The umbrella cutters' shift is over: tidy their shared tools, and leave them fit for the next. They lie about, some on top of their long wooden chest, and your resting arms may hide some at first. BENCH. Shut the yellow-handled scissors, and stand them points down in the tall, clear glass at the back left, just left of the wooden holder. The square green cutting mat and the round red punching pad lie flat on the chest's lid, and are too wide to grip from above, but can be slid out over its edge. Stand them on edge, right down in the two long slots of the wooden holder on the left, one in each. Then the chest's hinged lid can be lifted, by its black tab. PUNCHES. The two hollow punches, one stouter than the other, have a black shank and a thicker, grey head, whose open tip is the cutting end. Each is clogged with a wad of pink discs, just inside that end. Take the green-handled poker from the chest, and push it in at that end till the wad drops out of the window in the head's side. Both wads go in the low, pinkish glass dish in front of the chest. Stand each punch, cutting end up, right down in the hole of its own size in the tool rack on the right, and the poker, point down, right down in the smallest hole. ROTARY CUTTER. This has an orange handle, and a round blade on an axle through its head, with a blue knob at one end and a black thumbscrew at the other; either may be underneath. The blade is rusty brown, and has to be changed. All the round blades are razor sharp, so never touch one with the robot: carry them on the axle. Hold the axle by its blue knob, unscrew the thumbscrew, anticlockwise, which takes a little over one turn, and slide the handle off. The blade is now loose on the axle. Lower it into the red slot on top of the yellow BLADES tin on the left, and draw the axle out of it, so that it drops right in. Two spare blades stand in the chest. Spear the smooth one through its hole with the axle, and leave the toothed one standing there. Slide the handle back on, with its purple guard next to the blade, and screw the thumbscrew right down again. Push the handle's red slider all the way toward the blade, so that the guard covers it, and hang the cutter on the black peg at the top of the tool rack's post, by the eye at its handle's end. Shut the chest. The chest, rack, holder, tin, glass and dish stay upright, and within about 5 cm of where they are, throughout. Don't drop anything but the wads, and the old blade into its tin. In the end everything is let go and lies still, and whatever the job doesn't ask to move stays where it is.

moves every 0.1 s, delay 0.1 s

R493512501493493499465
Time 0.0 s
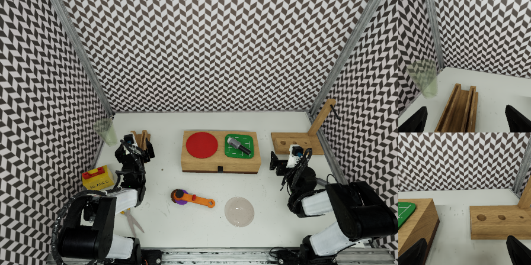C551 R588690370500514599600500500096 L432677375473512596596501527095

R486523501486487498465
R483523506482483497482
R484515511482481497500
R481502514483481496500
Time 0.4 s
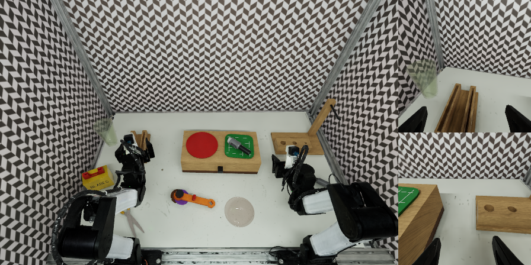C551 R585696371489528595599499511061 L432677375473512596596501527095

R477497512481482496500
R468494505479482494500
R463494499477483493500
R456495492475482492500
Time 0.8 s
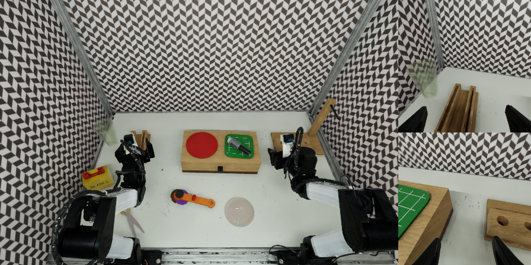C551 R580691377479539589597498524061 L432677375473512596596501527095

R454495488474482492500
R454493487474482491500
R454490487474482490500
R454491488474481489500
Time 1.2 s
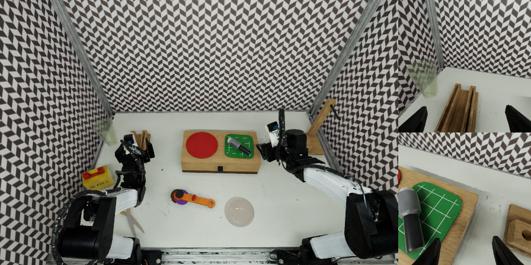C551 R563682379466558574590497543061 L432677375473512596596501527095

R454496488473480488500
R459504488474479487500
R461509488476479486500
R469518488479481487500
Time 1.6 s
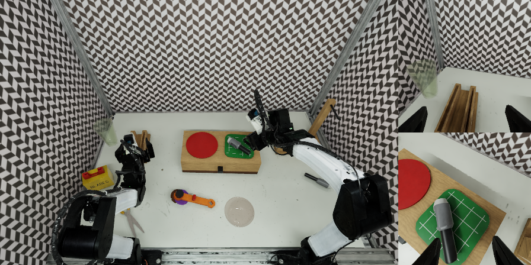C551 R549677381462575555580497560061 L432677375473512596596501527095

R475522488482483489500
R484521488486487492500
R489515491490490494500
R492507492493493497500
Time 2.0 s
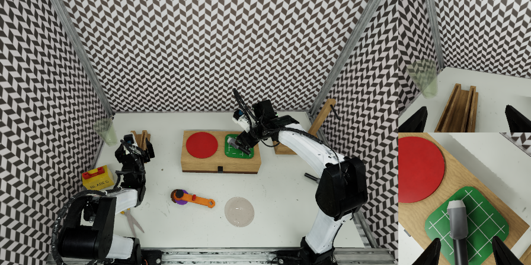C551 R543683381464585539571498570061 L432677375473512596596501527095

R493502493496495499500
R494500494497496500500
R494500494498496500500
R494500495498496501500
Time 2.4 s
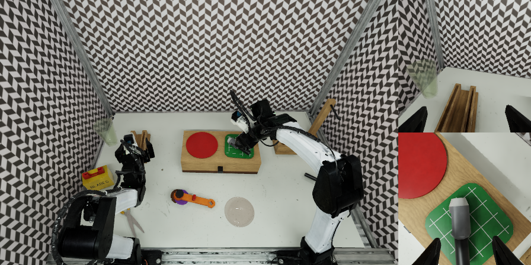C551 R543683380464586537570498571061 L432677375473512596596501527095

R493500495498497501500
R494499496498497501500
R496500498
hold
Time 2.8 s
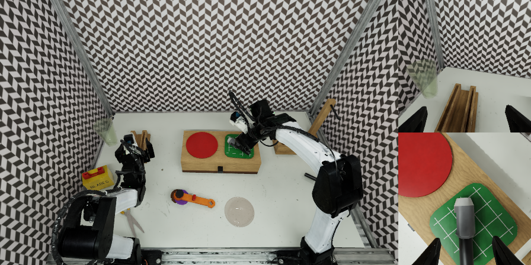C551 R541683379463586535568500573061 L432677375473512596596501527095

hold
hold
hold
hold
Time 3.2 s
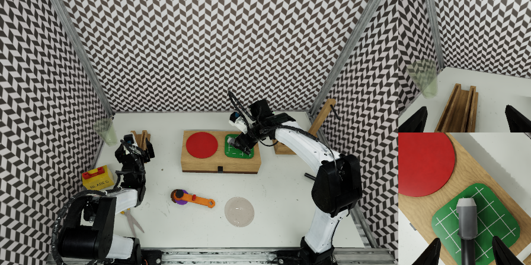C551 R541683379462586534568501574061 L432677375473512596596501527095

hold
R499502505502501500500
R497503509503502501500
R494510511
R492517510501502500500
R492521509
R493522507
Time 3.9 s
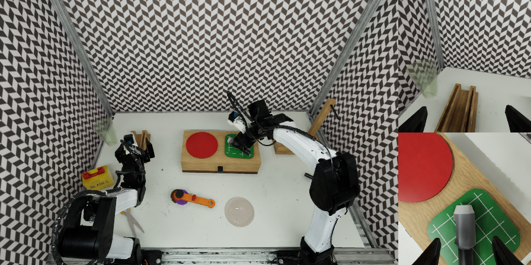C551 R539686381462585535567500574061 L432677375473512596596501527095

R495520506
R496518505
R497516503500502499500
R498515502
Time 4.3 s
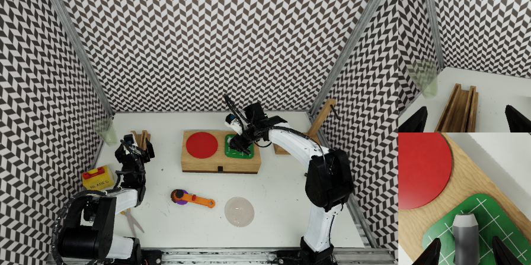C551 R537691383461585535567501574061 L432677375473512596596501527095

R500512501
R501509500
R502508499
R502508499
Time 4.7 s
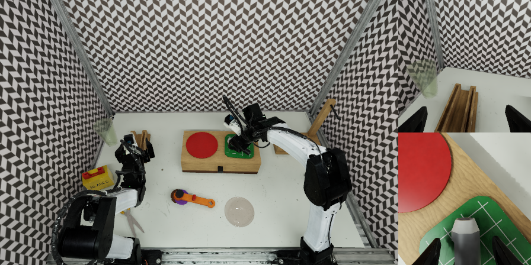C551 R537692384461585535567500574061 L432677375473512596596501527095

R502506499
R501503500
hold
hold
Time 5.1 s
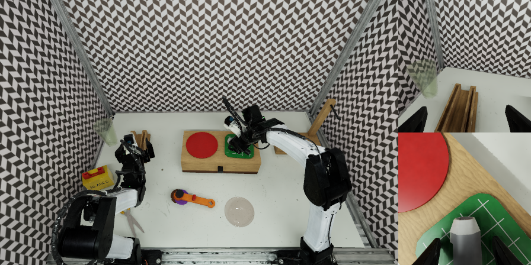C551 R537694383463586535568500573061 L432677375473512596596501527095

hold
hold
hold
R500499499499499500460
R500499499499499500460
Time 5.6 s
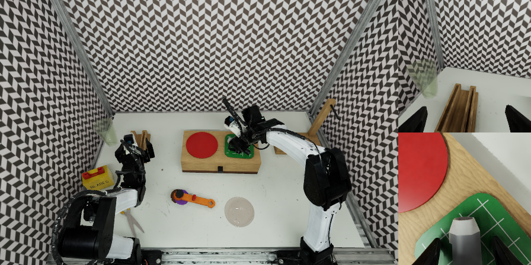C551 R537694383463586535569500573052 L432677375473512596596501527095

R500499500499499500460
R500499499499499500471
R500499499499499500471
R500499499499500500471
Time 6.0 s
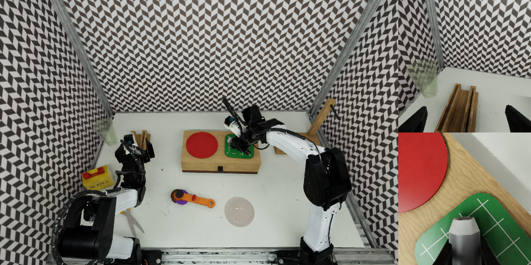C551 R537694383463586535569500573030 L432677375473512596596501527095

hold
hold
hold
hold
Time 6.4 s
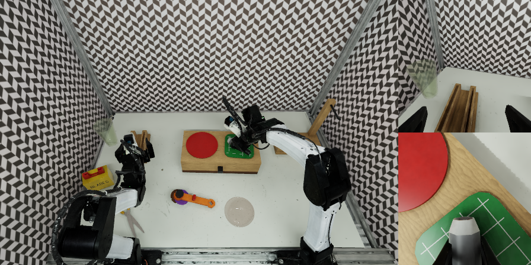C551 R537694383463586535569500573030 L432677375473512596596501527095

hold
hold
R501497499500500499490 L499502504497502500500
R502495498499500499490 L498504508494504500500
R500485499502500498490 L489493518495503500500
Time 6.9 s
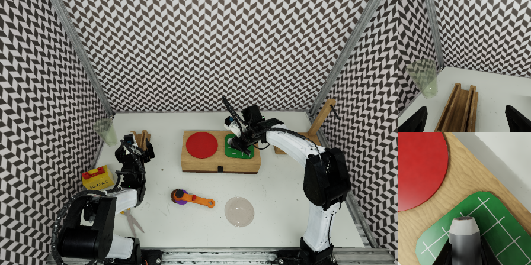C551 R537694383464587533569501573030 L431679375474514596597502526095

R498474501506501498490 L481478527497502500500
R487466497510500498490 L475463534501500500500
R478459490514500498490 L473460535502500501500
R465460476513500499490 L478470528501500501500
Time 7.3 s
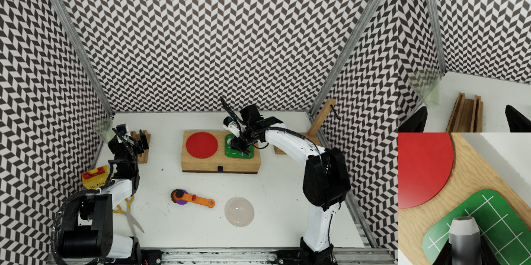C551 R535692381466588533568499574030 L425669383473512595596500527095

R458463465512501501490 L482479522
R455477459508503502490 L491491513
R455490458504505502490 L495497508498501501500
R457496460502507503490 L498499505
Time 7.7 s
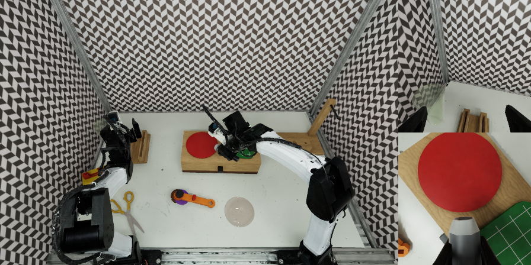C551 R520686367465587535563494578030 L419662389472511595596500528095

R459496460502509504490 L498499504
R461496458502509505490 L498498504
R462495456503509505490 L498497504
R465495454503509506490 L498497504
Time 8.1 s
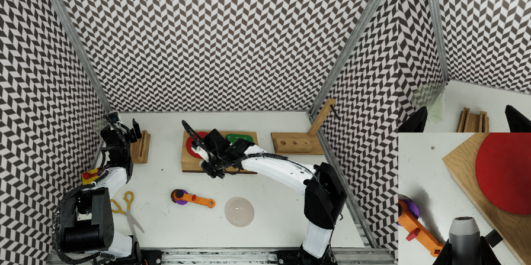C551 R503690347466589531563497578030 L419663389472512595596501528095

R466494452503509506490 L498496503
R470494451503509507490 L498496502
R472493450504509507490 L499497501
R473494448504506508490
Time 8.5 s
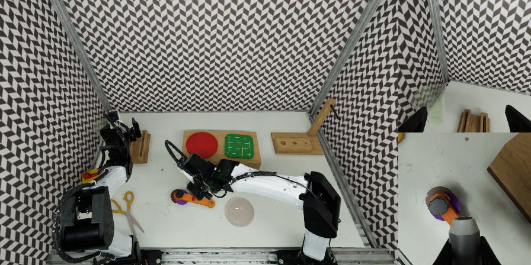C551 R491693327465589529563500577030 L419662390472511595596501528095

R472493447504504508490
R467498456505499509490
R462503466505496509490
R458518486505495507490
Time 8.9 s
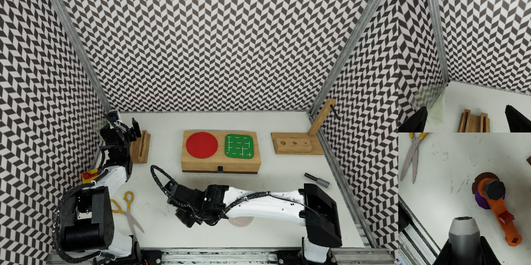C551 R482694307460588526558502581030 L419662390473512595596501528095

R454530499505494505490
R455531511505495506490
R456525514505494508490
R464516514505495509490
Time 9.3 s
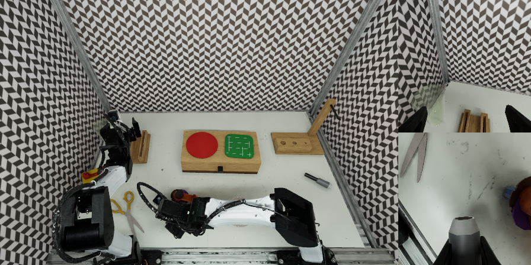C551 R473711305462590523553500585030 L419662390473512595596501528095

R471512513505497509490
R480508511504499508490
R486506511504500507490
R490504510503501506490
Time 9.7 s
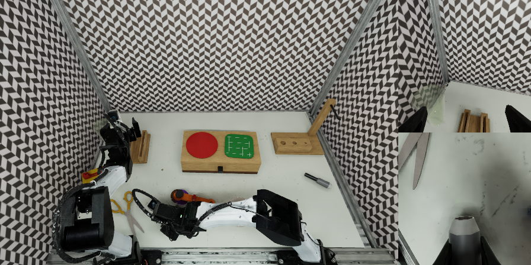C551 R467717305459588522549501587030 L419662390473512595596501528095

R493505510503501505490
R497506510503502503490
R499506509503502502490
R500505509503502502490
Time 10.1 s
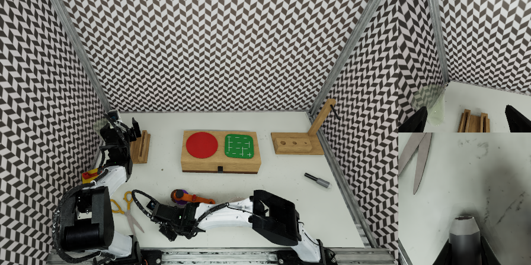C551 R466719306458588522549501587030 L419662390473512595596501528095

R500503509503502503490
R499501509503502503490
R500501509503502502490
R501501509503502502490
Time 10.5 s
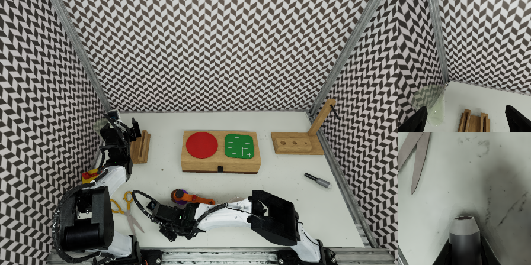C551 R466720306457588523549501587030 L419662390473512595596501528095

R501501509503502502490
R501501509503502502490
R502501508502502501490
R503501507
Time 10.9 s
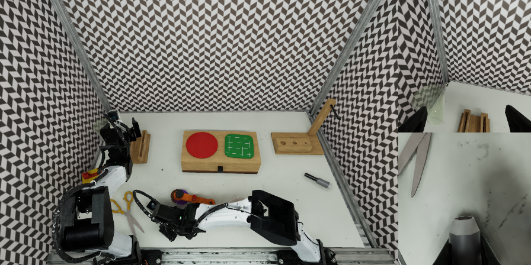C551 R465720306455586523549502587030 L419662390473512595596501528095

R504501505
R504500504
R503500502
R503501501
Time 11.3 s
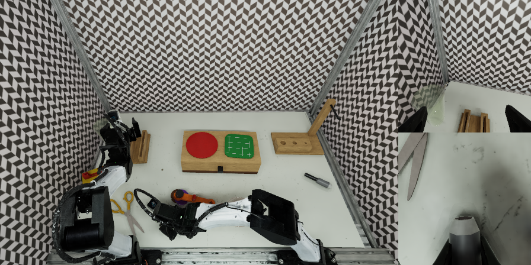C551 R465720308455586525550501586030 L419662390473512595596501528095

R503501500
R503500500
R502500499
R502501499
R502500499
R502501499
R502500499
R502501499
R502500499
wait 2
R501500500500499500526 L500516492493498497491
R501500500500499500526 L500532484485497493491
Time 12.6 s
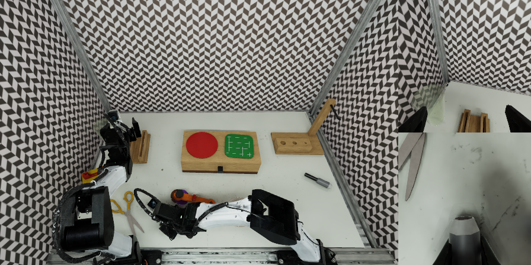C551 R466720308456586525551501586032 L419662390473512595596501528092

R501500499500500500523 L502544468477495489494
L503549453473493487500
R501498497500499499500 L504549437471491486500
R504496496 L504553429468490485500
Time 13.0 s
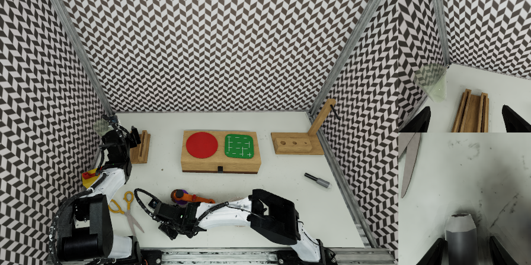C551 R467720308457587525551500586055 L419671381471534589595497532087

R507488494 L505557425466489484500
R508480492500499499500 L505560422465489483500
R507471491 L505561421464489483500
R501461493501499504500 L506561420464490483500
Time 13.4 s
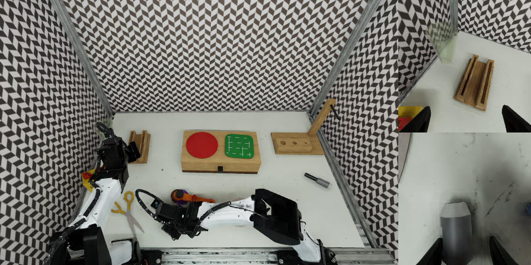C551 R472719307463590525551497586055 L420682362471561574591493541087

R495459493501499508500 L507558421464491483500
R491461493501499509500 L506556422465491483500
R489472494501499508500 L506553424467491483500
R489481494501499507500 L507551426468491484500
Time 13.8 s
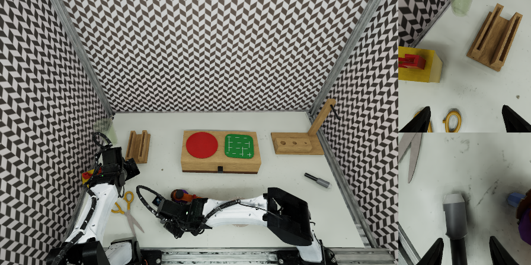C551 R474711307462589525551498586055 L420695344477584550585493552087

R488485494501499507500 L507547431470492485500
R487485494501499507500 L507542436473492486500
R486485494501499507500 L506537444476493488500
R486484494501499507500 L507534451479494489500
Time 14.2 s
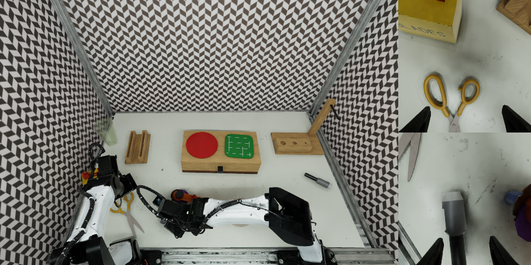C551 R474711307462589525551497586055 L420705329484595527580496560087

R486484495500499507500 L507526461484496492500
R487485498500500507500 L507520469487497494500
R490489501500500506500 L506514476491499496500
R492493501500500504500 L506511480492499497500
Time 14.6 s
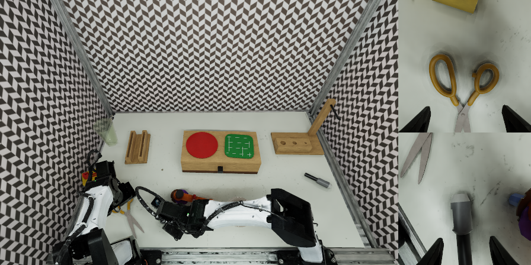C551 R472709305459588525550498587055 L420710323488598518577498564087

R495496500 L506510482493500497500
R497498500 L506510483493500497500
R498499500 L506509483494500497500
L505509483494500498500
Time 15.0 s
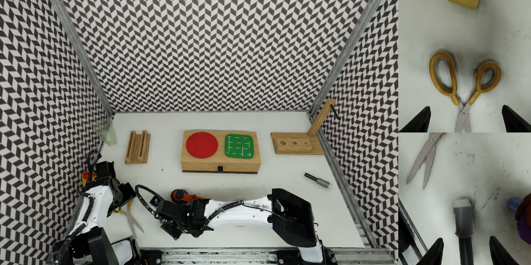C551 R471707306457586526550499586055 L420710322489598516577498564087

L505507486495500498500
R501502499 L503504491497500499500
L501501496
hold
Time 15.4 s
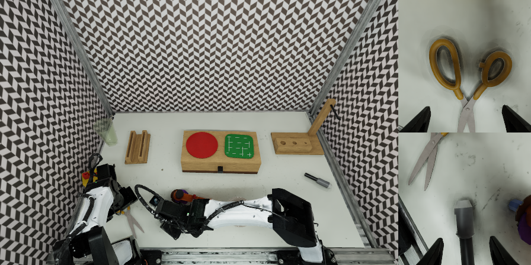C551 R470707306456586526550500587055 L422713318491599511577500564087

R501502500
hold
hold
hold
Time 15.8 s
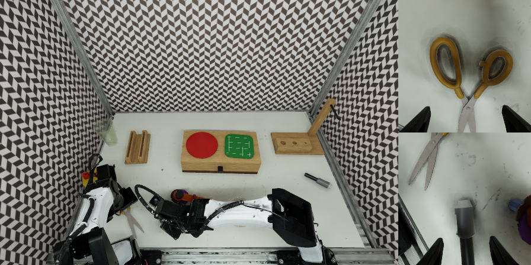C551 R470707305456586525550500587055 L422712318491599511577499564087

hold
L498502506502501501500
L496504511504503502500
L495511511503503501500
L495516510502502501500
L497519506
L498517505500501500500
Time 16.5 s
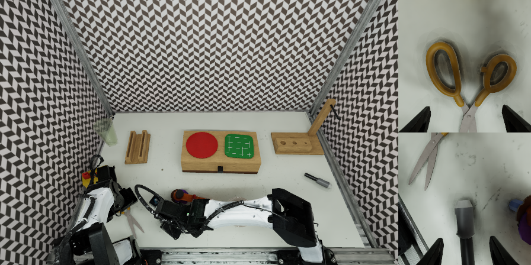C551 R470707305456586525550500587055 L421717319491599512578500563087

L498512505
L498509505
L499505504
L499503504
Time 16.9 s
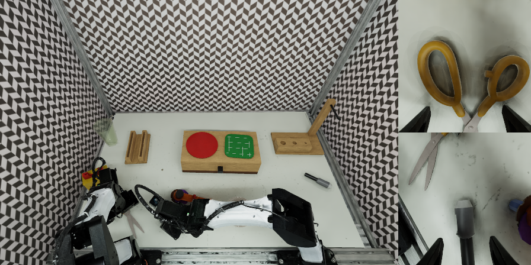C551 R470707305456586525550500587055 L421720318491599511578500562087

L499501505
L499501505
L499501504
L499501504
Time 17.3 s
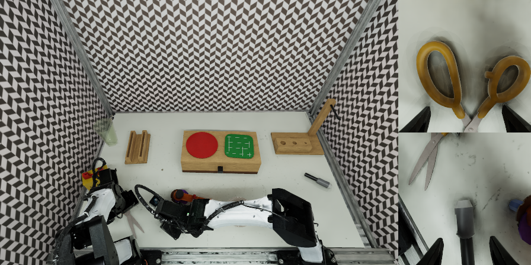C551 R470707305456586525550500587055 L421720319491599512578500562087

L499501503
L499501502
hold
hold
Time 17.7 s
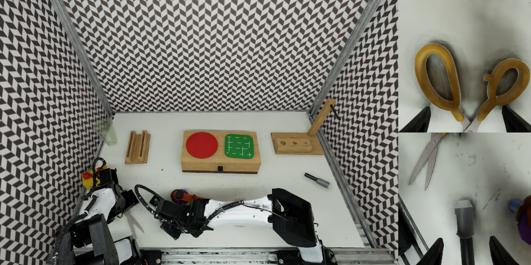C551 R470707305456586525550500587055 L421720320491599513578499562087

hold
hold
hold
L500500500499500500460
L500500500499500500460
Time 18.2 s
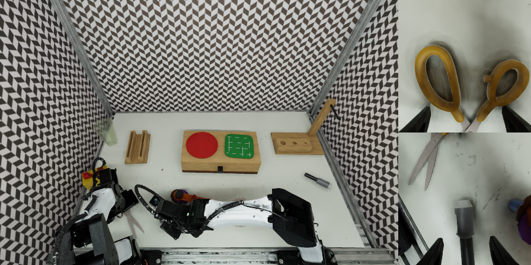C551 R470707305456586525550500587055 L421720320491599513578499562069

L500499500499500500460
L500498501500500500460
L500498501500500500461
L500498501500500500467
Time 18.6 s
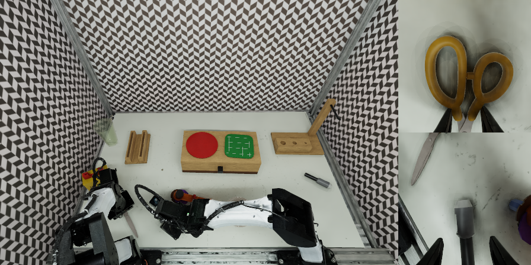C551 R470707305456586525550500587055 L421721319491599512578499562034

L500498501500500500467
L500498501500500500467
L500498501
L499498502
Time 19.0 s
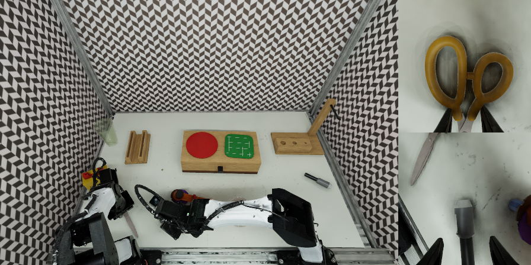C551 R470707305456586525550500587055 L421721319491599511578500562034

L499499502
hold
hold
hold
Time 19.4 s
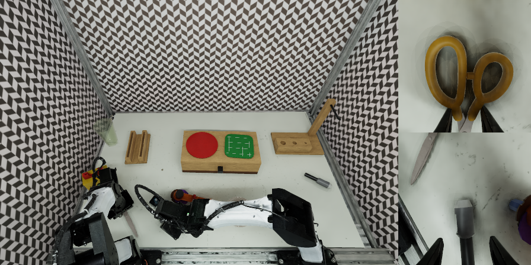C551 R470707305456586525550500587055 L421720320491599512578499562034

R498497502499500501496 L502497494497500499490
R496493505497501502500 L505494488495500498490
R488481512496502505500 L505484487495501498490
R480469519495503509500 L505475488497501498490
R470455530496504514500 L500461496505501500490
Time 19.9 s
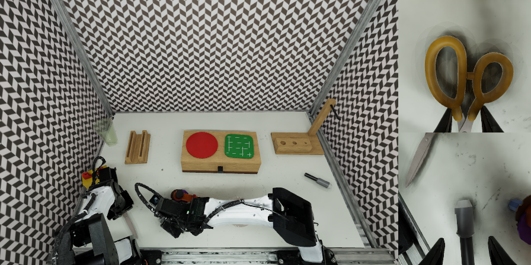C551 R469705307455586524550503586051 L421718318493599508578501562034

R466450534495504516500 L497451502512501502490
R466450536497502516500 L491447514519500503490
R467450536498500516500 L487446524523500504490
R481458535502495513500 L484452539525502504490
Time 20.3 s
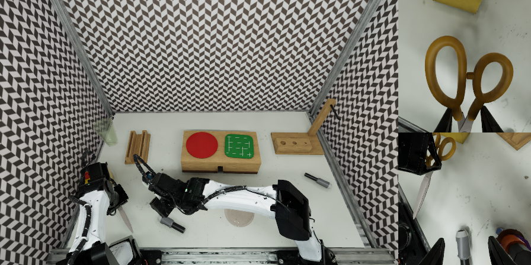C551 R458686321441576525554515583051 L418700322488596526578493563034

R493464535506490510500 L483457550526504504490
R517478536510486504500 L482459562527505505490
R532481537513484502500 L480458570529506505490
R546481536515482501500 L479454574531507506490
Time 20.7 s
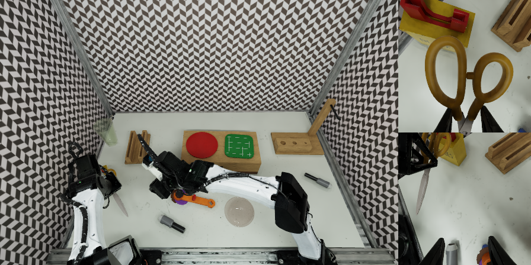C551 R462683333437574524547512587051 L413690335486588545579483558034

R552476535517480502500 L478449575532507507490
R551472535518479503500 L478443575533508509490
R550474534519478503500 L478439574534509510490
R550478533519478502500 L479435572535509511490
